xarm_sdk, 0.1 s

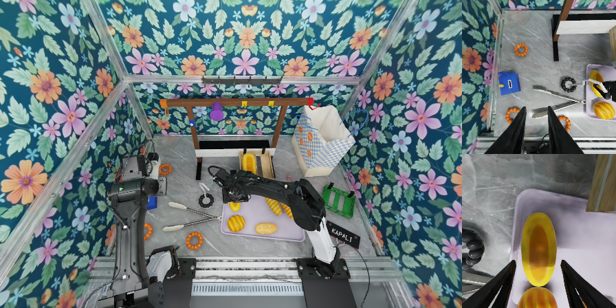R 284 47 53, 25 2 -97, 9 -100 0, 70. L 239 339 257, 56 0 -83, 0 -100 0, 31. Camera -127 72 901, 63 -1 -78, 0 -100 1
right.set_servo_cartesian([284.0, 47.1, 53.4, -179.9, -14.4, 5.1])
right.set_gripper_position(639)
left.set_servo_cartesian([239.2, 339.1, 257.0, -179.9, -34.4, 0.2])
left.set_gripper_position(288)

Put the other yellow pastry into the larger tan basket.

right.set_servo_cartesian([291.9, 48.7, 40.1, -179.8, -14.6, 5.0])
right.set_gripper_position(636)
left.set_servo_cartesian([239.0, 339.3, 256.8, -179.8, -34.3, 0.1])
left.set_gripper_position(281)
